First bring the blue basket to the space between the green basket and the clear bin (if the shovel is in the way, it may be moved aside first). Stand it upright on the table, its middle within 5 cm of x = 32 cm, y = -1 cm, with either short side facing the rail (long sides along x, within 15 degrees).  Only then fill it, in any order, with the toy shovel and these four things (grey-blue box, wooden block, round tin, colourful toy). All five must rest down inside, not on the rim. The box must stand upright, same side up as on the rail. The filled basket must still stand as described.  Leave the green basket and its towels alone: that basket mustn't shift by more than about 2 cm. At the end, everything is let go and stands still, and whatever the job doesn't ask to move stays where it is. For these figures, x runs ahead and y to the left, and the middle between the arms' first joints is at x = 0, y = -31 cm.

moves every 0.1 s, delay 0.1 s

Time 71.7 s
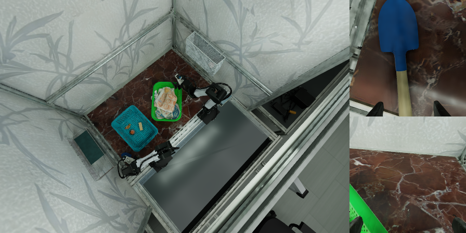C576 R503793411440532573575491566092 L418810231468593518543498590051

L490495498500497505500
L491495498500498504500
L492496498500498504500
L493496499500499504500
L495497499500500503500
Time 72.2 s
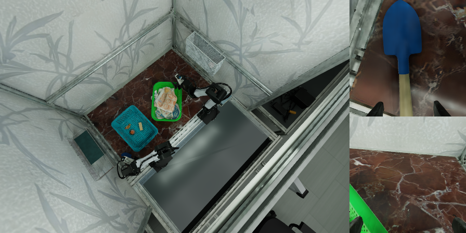C576 R503793411440532573575491566092 L416810230465592518541498591051

L497497499
L499498499
hold
hold
hold
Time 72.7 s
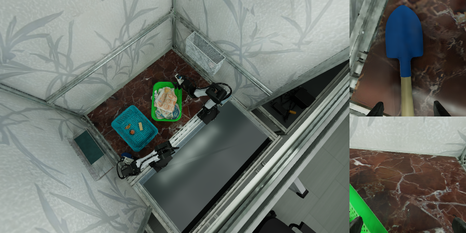C576 R503793411440532573575491566092 L415809230463591518540498592051

hold
L491511497498498503500
L482523494496497506500
L486534496498496504500
L492537499499496501500
L495528498498497500500
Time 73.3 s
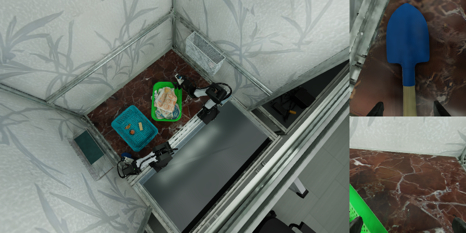C576 R503793411440532573575491566092 L413816230461590517538499592051

L496521498497498500500
L497516497
L500515498498499499500
L502512499
L503511500499499497500
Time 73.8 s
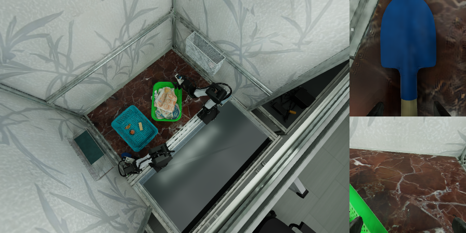C576 R503793411440532573575491566092 L412823230460590517537499593051

L503509500499499497500
L503508500499499497500
L504506500499499497500
L504506500499499497500
L504506500499499497460
